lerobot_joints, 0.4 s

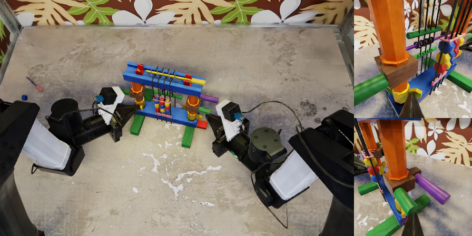R joints 29 112 20 82 -9 -1, 338 -80 81, 77 60 -19, 61 -79 -1, 0. L joints -11 116 29 71 42 11, 372 117 72, 57 -80 -19, -82 -58 1, 0. Camera -6 -5 720, 48 1 -88, 1 -100 -1
{"right_j1.pos": 29.0, "right_j2.pos": 111.8, "right_j3.pos": 19.7, "right_j4.pos": 82.4, "right_j5.pos": -8.6, "right_j6.pos": -1.0, "right_grip.pos": 0, "left_j1.pos": -11.0, "left_j2.pos": 115.9, "left_j3.pos": 29.3, "left_j4.pos": 71.3, "left_j5.pos": 41.9, "left_j6.pos": 10.7, "left_grip.pos": 0}

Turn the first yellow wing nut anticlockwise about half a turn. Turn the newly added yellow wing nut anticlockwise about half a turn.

{"right_j1.pos": 24.5, "right_j2.pos": 113.0, "right_j3.pos": 19.0, "right_j4.pos": 83.6, "right_j5.pos": -22.7, "right_j6.pos": -4.6, "right_grip.pos": 0, "left_j1.pos": -11.0, "left_j2.pos": 115.9, "left_j3.pos": 29.3, "left_j4.pos": 71.3, "left_j5.pos": 41.9, "left_j6.pos": 10.7, "left_grip.pos": 0}
